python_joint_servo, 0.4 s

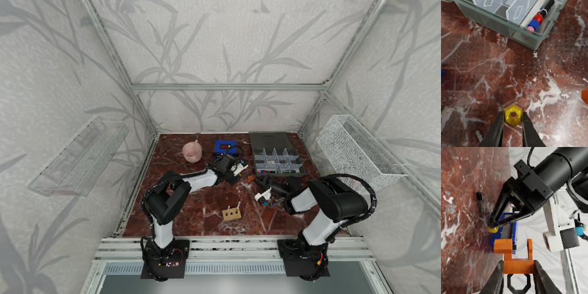R joints 9 103 15 80 -50 -97, 302 -123 105, 51 86 -9, 5 8 100, 28. L joints -41 110 66 -5 13 16, 344 -43 58, 33 -59 -73, -87 -49 -1, 18. Camera -45 55 798, 63 1 -77, 0 -100 -1
right.servo_j([0.163, 1.806, 0.260, 1.392, -0.871, -1.689])
right.gripper.move(0.028)
left.servo_j([-0.717, 1.921, 1.160, -0.086, 0.223, 0.276])
left.gripper.move(0.018)

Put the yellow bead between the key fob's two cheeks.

right.gripper.move(0.000)
left.servo_j([-0.816, 1.672, 1.021, -0.120, 0.253, 0.176])
left.gripper.move(0.000)
